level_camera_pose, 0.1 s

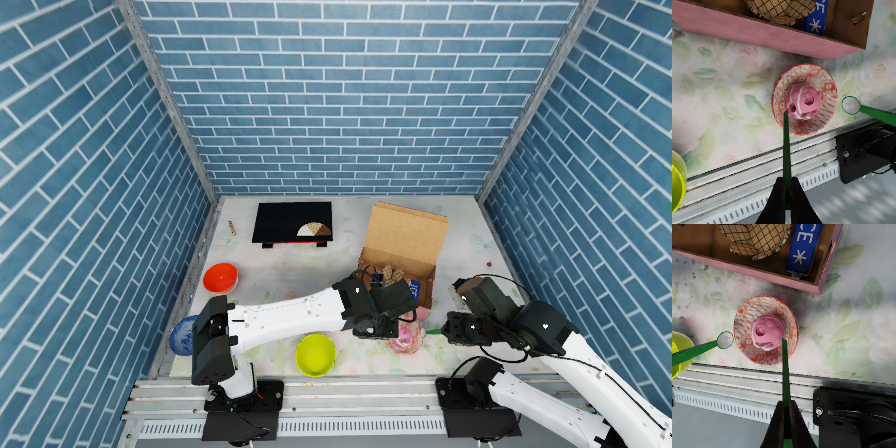R 280 705 247, -30 92 27, 95 30 1, 5. L 123 706 254, 33 93 17, 94 -30 -16, 5. Camera 889, 1 77 64, 100 -1 0
R570676312470592527595530501005 L531677313533593517594470484005

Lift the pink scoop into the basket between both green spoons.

R570676312470592527595530501000 L530677317522597512597479485003
